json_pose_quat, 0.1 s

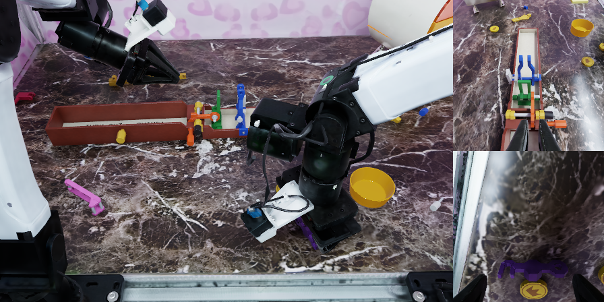R 109 -77 33, 0 -2 -100, 92 40 -1, 80. L 359 152 144, 2 -85 -52, -100 -3 1, 12. Camera -219 45 540, 70 1 -72, 0 -100 -2
{"right": {"position": [0.109, -0.077, 0.033], "rotation": [0.003, 0.550, 0.835, -0.007], "gripper": 0.080}, "left": {"position": [0.359, 0.152, 0.144], "rotation": [0.341, 0.628, -0.606, 0.349], "gripper": 0.012}}

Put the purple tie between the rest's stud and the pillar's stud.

{"right": {"position": [0.112, -0.075, 0.019], "rotation": [0.004, 0.551, 0.834, -0.009]}, "left": {"rotation": [0.342, 0.628, -0.607, 0.348], "gripper": 0.011}}
